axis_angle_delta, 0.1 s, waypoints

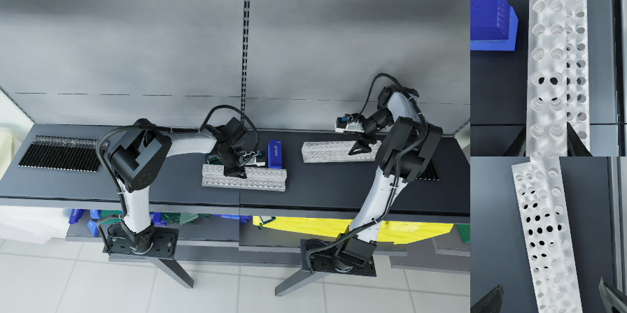R 409 -381 88, 1 33 -94, 100 -3 0, 91. L 268 5 49, 1 -48 -88, -100 -3 0, 32. Camera -187 13 855, 54 3 -84, 8 -100 2

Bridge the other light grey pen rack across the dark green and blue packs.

right position: 0.0 0.0 -0.1; rotation: -0.40 -0.81 -0.44 0.6; gripper: 9.2
left position: 0.2 0.2 0.0; rotation: -0.33 -0.45 0.83 1.1; gripper: 0.0
